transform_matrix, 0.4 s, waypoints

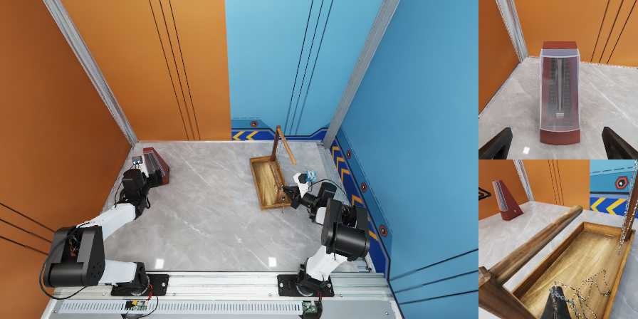R 357 -264 104, 63 75 -20, 73 -66 -18, 1. L 415 346 157, 91 19 -36, 20 -98 -1, 92. Camera -125 -70 881, 64 1 -77, 0 -100 -1
right matrix: 0.264 0.729 0.631 0.357 0.029 -0.660 0.751 -0.264 0.964 -0.180 -0.196 0.104; gripper: 0.001
left matrix: 0.355 0.200 0.913 0.415 0.063 -0.980 0.190 0.346 0.933 -0.010 -0.360 0.157; gripper: 0.092

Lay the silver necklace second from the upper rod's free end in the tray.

right matrix: 0.235 0.763 0.602 0.398 0.164 -0.642 0.749 -0.255 0.958 -0.077 -0.276 0.075; gripper: 0.000
left matrix: 0.353 0.193 0.916 0.415 0.062 -0.981 0.183 0.346 0.934 -0.007 -0.358 0.157; gripper: 0.093
